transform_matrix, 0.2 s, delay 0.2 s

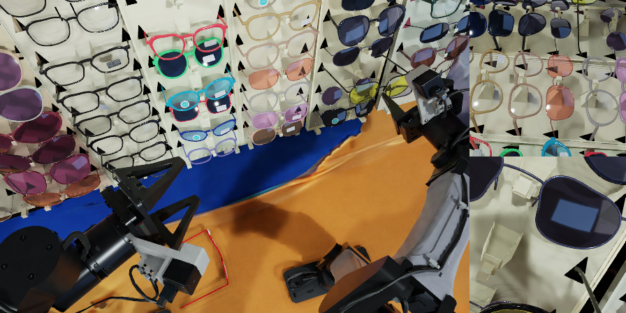R 282 -418 264, 96 7 -27, 18 -90 41, 61. L 179 10 373, 44 -89 -16, -39 -3 -92, 80. Camera 47 -21 801, 34 -10 -94, -28 -96 0
right matrix: 0.215 0.182 0.960 0.282 0.439 -0.896 0.071 -0.418 0.872 0.406 -0.273 0.264; gripper: 0.061
left matrix: -0.810 -0.391 0.437 0.179 -0.464 -0.027 -0.885 0.010 0.358 -0.920 -0.160 0.373; gripper: 0.080

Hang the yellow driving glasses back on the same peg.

right matrix: 0.219 0.173 0.960 0.292 0.450 -0.891 0.058 -0.420 0.866 0.420 -0.273 0.257; gripper: 0.054
